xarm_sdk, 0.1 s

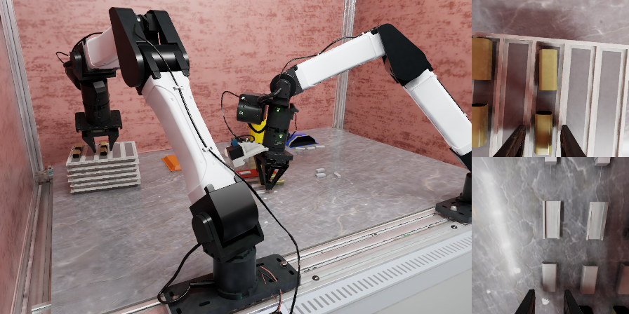R 293 69 26, 1 16 -99, 99 -15 -2, 29. L 524 424 105, 42 -3 -91, -7 -100 -1, 37. Camera -370 485 360, 85 -42 -32, -44 -90 0
right.set_servo_cartesian([292.9, 69.1, 25.8, -179.0, -9.1, 81.0])
right.set_gripper_position(265)
left.set_servo_cartesian([524.1, 424.0, 105.2, -179.6, -24.6, -4.4])
left.set_gripper_position(333)

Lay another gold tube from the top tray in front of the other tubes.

right.set_servo_cartesian([301.7, 38.0, 59.0, -179.7, -17.3, 82.7])
right.set_gripper_position(267)
left.set_gripper_position(345)
